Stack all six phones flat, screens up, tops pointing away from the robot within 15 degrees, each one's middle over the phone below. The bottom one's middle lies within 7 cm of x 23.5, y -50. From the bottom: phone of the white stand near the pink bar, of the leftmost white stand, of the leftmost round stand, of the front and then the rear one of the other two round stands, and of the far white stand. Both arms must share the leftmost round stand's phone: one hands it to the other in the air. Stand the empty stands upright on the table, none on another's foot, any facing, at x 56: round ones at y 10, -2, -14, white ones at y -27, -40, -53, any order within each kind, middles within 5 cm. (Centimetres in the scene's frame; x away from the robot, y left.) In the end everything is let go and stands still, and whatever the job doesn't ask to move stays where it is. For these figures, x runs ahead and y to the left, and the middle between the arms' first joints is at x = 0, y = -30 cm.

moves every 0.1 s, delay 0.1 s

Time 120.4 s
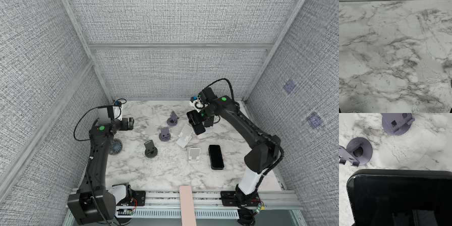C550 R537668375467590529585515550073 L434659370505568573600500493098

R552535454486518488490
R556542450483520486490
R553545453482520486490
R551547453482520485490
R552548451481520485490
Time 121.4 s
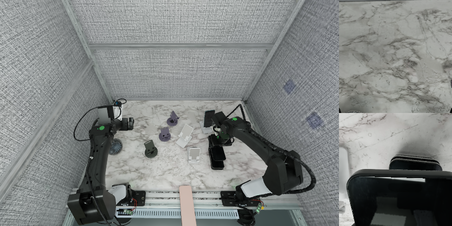C550 R571698343499600503600501504073 L434659370505568573600500493098

R515548479490505493490
R507541484492502496490
R504532488493500497490
R504528487493499497490
R505521485492499496490
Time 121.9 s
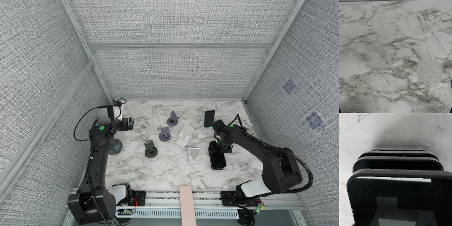C550 R572707342500600502600500501073 L434659370505568573600500493098

R506517483491499496490
R504510487493500498490
R501505492495500499490
R501506490494499499490
R503506489493499498490
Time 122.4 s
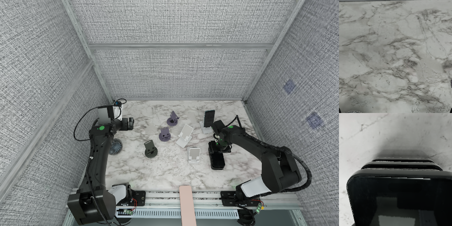C550 R571708344500600504600500501073 L434659370505568573600500493098

R503506488493499498490
R504506488493500498490
R504506488493500498490
R504506488493500498490
R504506488493500498490
R504506488493500497490
R504506488493500497490
R504505489494499498490
R503504491495499498490
R503503492496499498490
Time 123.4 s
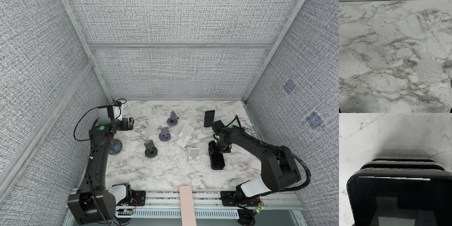C550 R571709343499600503600500501073 L434659370505568573600500493098

R503503492496500498490
R503503492496500498490
R503503492496500498490
R503503492496499498490
R503504492496499498490
R502503493496499498490
R502503493496500499490
R502503493496500499490
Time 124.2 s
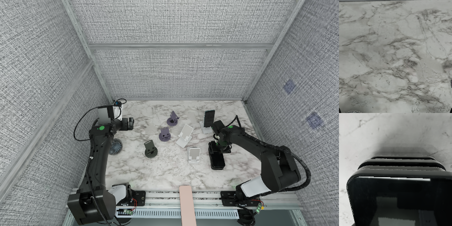C550 R572709343500600502600500501073 L434659370505568573600500493098

R502503494497500499490
R502503495497500499490
R502503495497500499490
R502503495497499499490
R502503495497500499490
R502503495497500499490
R502503495497500499490
R502503495497500499490
R502503495497500499490
R502503495497500499490
R502503495497500499490
R502503495497500499490
R502503495497500499527
R502503495498499499527
R502502496498499499524
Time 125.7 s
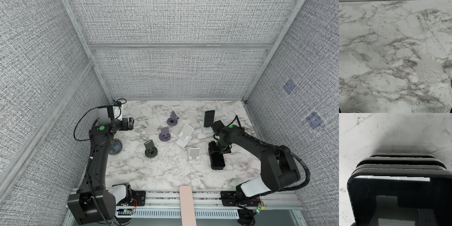C550 R572709342500600499600500501097 L434659370505568573600500493098

R501501498
hold
hold
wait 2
R503484501501499498500
R506468500502499497500
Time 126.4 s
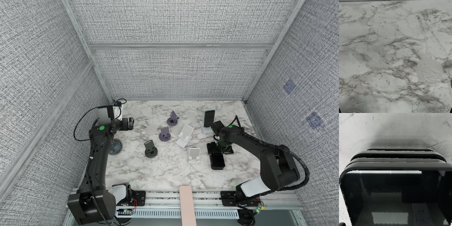C550 R572709341501600498600499501098 L434659370505568573600500493098

R504457514511498499500
R503452528522497501500
R505466528525496501500
R507479526525495501500
R506484530526495501500
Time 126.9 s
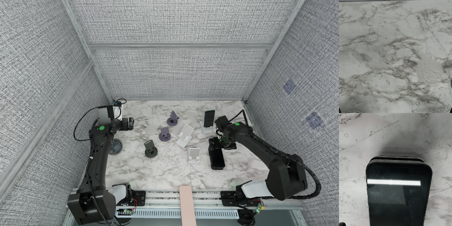C550 R573696347498598518600501506098 L434659370505568573600500493098

R505484533528495501500
R499478539530494504500
R494473541532493507500
R494470542533493507500
R494469543534493506500
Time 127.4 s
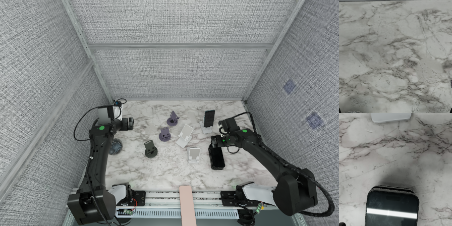C550 R575692356493589545599502512098 L434659370505568573600500493098

R495467543535493506500
R495464544536493506500
R495460543537493506500
R494456543538493506500
R494458543537493506500
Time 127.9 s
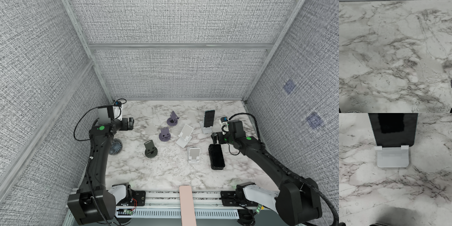C550 R576688367486571569598501519098 L434659370505568573600500493098

R495460543536493506500
R494464534529494505500
R493469525522496503500
R493471514515498503500
R496475508511499502500
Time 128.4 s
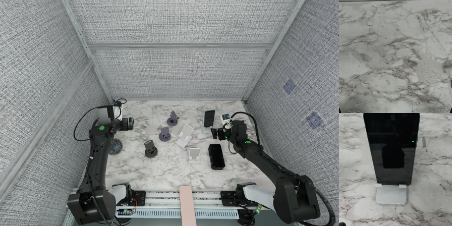C550 R576684374481556580597500523098 L434659370505568573600500493098

R497479505509500502500
R497479505508500502500
R496479505508500502500
R497480506508500502500
R497479506509500502500
R498479506509500502500
R497479506509500502500
R497479506509500502500
R497479506509500502500
R498479506509500502500
R498479506509500502500
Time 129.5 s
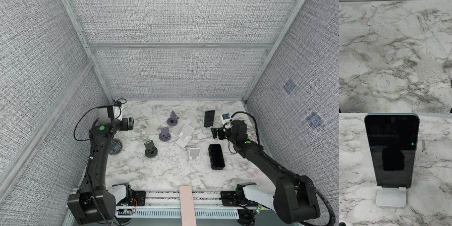C550 R576683374481556581597500523098 L434659370505568573600500493098

R498480506508500502500
R497482506508500502500
R497482506508500502500
R497482506508500502500
R498482507508500502500
R498482506508500502500
R498484506507500502500
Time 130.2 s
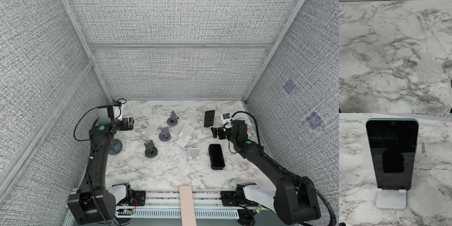C550 R576682375481554582597500523098 L434659370505568573600500493098

R498486505506500502500
R498487505505500501500
R498488504505500501500
R498488504505500501500
R499488505505500501500
R499488505505500501500
R499488504505500501500
R498488504505500501500
R498488504505500502500
R498488504505500502500
R499488504505500501500
R493492518506501502500
R488497531507502502500
R485499537507502502500
